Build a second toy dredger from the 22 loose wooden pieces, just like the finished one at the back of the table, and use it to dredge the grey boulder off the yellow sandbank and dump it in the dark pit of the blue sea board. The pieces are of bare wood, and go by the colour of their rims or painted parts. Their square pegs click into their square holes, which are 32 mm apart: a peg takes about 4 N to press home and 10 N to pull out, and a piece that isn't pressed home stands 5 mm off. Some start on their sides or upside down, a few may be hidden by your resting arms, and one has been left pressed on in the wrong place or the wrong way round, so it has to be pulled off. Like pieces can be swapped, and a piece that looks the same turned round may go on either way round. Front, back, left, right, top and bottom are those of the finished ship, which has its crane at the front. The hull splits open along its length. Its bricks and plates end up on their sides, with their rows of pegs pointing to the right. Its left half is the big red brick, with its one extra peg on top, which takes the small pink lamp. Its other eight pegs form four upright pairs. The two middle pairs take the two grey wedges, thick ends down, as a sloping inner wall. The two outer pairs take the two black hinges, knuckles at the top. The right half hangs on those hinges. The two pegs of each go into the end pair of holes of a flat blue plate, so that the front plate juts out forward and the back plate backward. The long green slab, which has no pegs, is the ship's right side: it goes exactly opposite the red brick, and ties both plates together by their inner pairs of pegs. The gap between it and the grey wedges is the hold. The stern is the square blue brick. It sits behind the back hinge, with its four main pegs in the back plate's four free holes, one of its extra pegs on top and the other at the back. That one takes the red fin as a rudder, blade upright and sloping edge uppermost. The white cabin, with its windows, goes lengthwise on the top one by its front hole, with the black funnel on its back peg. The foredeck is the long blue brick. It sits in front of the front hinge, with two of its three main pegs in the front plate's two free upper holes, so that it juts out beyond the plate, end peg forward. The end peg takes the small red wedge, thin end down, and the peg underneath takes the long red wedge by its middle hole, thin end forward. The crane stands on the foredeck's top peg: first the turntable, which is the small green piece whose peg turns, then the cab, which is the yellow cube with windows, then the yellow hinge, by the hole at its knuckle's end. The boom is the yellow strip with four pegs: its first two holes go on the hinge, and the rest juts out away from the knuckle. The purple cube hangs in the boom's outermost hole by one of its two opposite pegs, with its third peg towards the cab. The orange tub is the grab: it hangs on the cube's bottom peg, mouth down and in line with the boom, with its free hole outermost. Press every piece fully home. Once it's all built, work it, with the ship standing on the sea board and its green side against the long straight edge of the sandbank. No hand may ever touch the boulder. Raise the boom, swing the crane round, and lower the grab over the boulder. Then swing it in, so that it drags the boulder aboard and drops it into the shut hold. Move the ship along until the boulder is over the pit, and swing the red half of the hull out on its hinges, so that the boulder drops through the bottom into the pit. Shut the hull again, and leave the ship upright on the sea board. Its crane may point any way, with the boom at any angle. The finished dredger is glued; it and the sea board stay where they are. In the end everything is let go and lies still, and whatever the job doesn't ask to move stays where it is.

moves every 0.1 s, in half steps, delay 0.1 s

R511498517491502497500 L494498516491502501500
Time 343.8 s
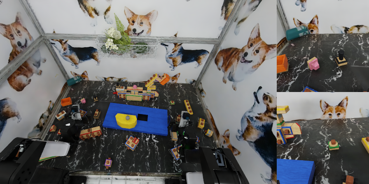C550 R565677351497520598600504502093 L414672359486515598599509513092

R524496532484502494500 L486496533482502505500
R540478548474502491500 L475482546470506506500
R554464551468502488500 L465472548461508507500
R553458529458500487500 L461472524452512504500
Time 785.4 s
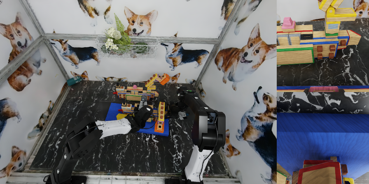C550 R547685358451587505491501400043 L515676372516537592599497484030

L491480490503494505490
L491482490503494505490
L491482490503494505490
L492480488503494505490
L493486493491494508490
L493490497478494510490
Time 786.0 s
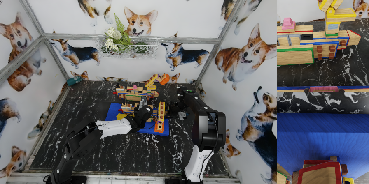C550 R547685358451587505491501400043 L515676372516537592599497484030

L494498502462496511490
L493504504452496511490
L497508502446498510490
L497512499443498509490
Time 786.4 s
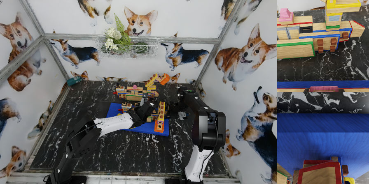C550 R547685358451587505489499401043 L515677373513552584599500485030

R499500503504496499490 L494512494451498506490
R499500503506494501490 L492512491461498502490
R498500501504494499490 L489510488474496501490
R498500501504494499490 L489508491483496500490
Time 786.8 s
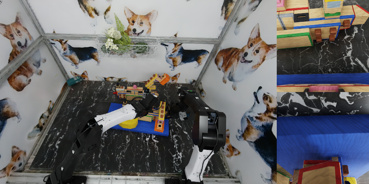C550 R548685358451587505487499401043 L516678374511569572599500484031

R498500501504494499490 L489506491488496501490
L489506491488496501490
L490506492490496500490
L490506492491496501490
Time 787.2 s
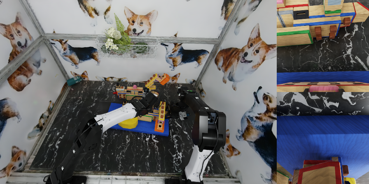C550 R548685358451587505488500401043 L516678373511570570599500485031

L490506492492498503490
L491506494494498502490
L492506496
L493506497
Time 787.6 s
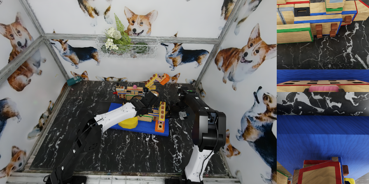C550 R548685358451587506490501400043 L516678373511572569599498486031

L493506497
L496504498
L496504498
L494504499
L496504498
L496504498
L496504498
L496504498
L496504498
L496504498
L496504498
L496504498
L496504498
L496504498
R499500498498502501523 L496504498499500503523
R499500498498502501523 L497504499499500503523
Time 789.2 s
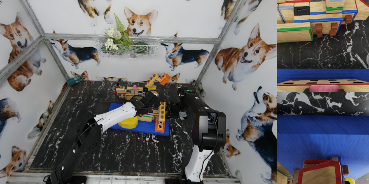C550 R548685358451587506490501400043 L516678373511573568599498486031

R509474496498502501521 L494476484499500503520
R519446492 L507440474
R530412484 L503410447504500495500
R538386481 L502384424506500494500
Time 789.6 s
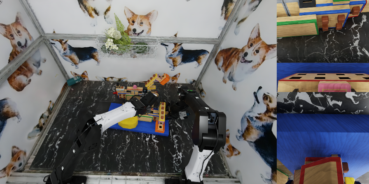C550 R548683359451587506490501401064 L513679370507576565599502487052

R534392453 L491370393509500492500
R523408427494498502500 L484364373514498488500
R509440417489496502500 L482384377518498483500
R505462425489496502500 L488404392520496479500
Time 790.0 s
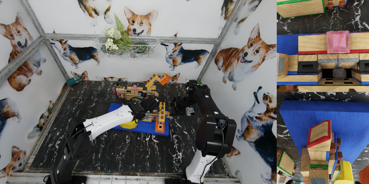C550 R553667355452587511489506401064 L507669352503579561599508485053

R502488446488498503500 L493428425519494478500
R503498464489498505500 L499440452519494478500
R504500481492498503500 L512444482518494476500
R503498486493498504500 L519444499518496476500
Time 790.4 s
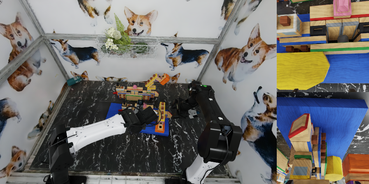C550 R553664349452587508490504401064 L502666337502579561598509485053

R503498486493500504500 L529442507519496475500
R503498486493500504500 L530442509518498476500
R502498489 L530442509518498476500
R500500493 L530442509518500476500
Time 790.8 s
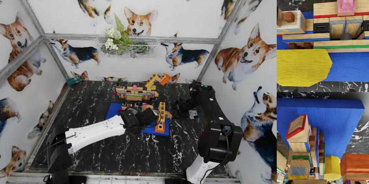C550 R554663348451587507490502401064 L501665337501579562599509486053

L530446509518500476500
L528456510514500478500
L521476510510500486500
L514494507504500492500
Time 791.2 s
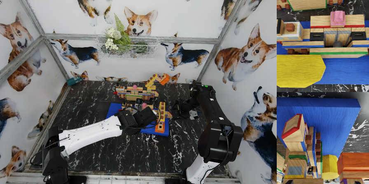C550 R553663347450587506490501400064 L503659337508574567599502487053

L509504503
L506506501
L502508499
L499510498
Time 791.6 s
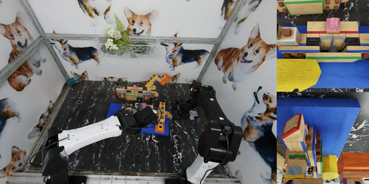C550 R553663347450587506490501400064 L505657338510572568599498487053

L499510498
L499508498
L499508498
L499506498
L499506498
L500506500
L500506500
L500506500
L500506500
L500506500
L500506500
R496516527 L513508520495500503500
R493532551 L526508543491500504500
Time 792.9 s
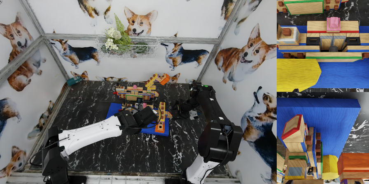C550 R553664347450587506490501400064 L505658338510573568599499487053

R493534551 L528504541492500503500
R491530540 L522504558491500501500
R487518528 L515504562489500502500
R487512528 L523502569490502500500
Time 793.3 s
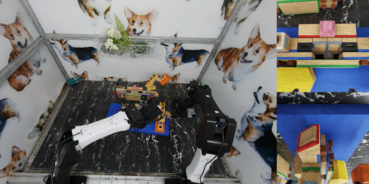C550 R554669354450587505489500401064 L511661345508576565599500487053

R488512522 L515506550491502501500
R491510511 L506510534491504504500
R492504503 L505506528492504503500
R493500500 L505504533493504500500
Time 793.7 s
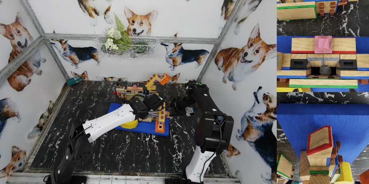C550 R553671358450587506489501401064 L514663353508579561599500488053

R493500500 L501504533493502500500
R493500500 L497504528
R493500500 L499502520
L500502514
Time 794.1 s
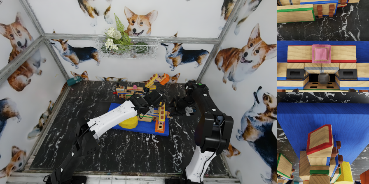C550 R553671358450587506490501401064 L514665358508581559599500487053

L502498518497502499500
L500498522
L497500524
L492500517
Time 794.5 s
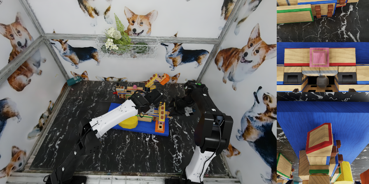C550 R552671358450587506490501401064 L515666359508581558599500487053

L496496512
L501492509
L501490509
L501490509
